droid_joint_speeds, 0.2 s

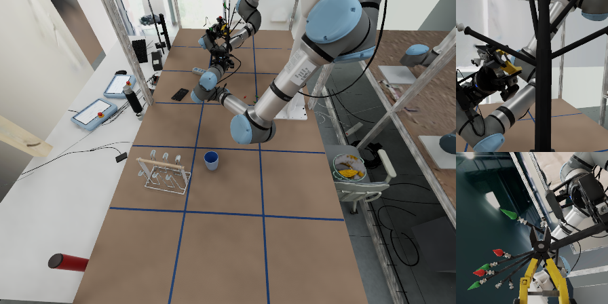R joints 49 -48 64 72 116 167, 431 -155 451, -28 87 40, -43 26 -86, 50. L joints -45 -136 -72 -209 -137 -34, 421 18 369, -26 -95 -17, -96 26 0, 16. Camera 373 1108 1006, 2 -57 -82, -100 -4 0

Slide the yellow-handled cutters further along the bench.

[0.31, 0.10, 0.13, -0.25, 0.64, -0.68, 0.43, 0.00, 0.00, 0.00, 0.00, 0.00, 0.00, 1.00]
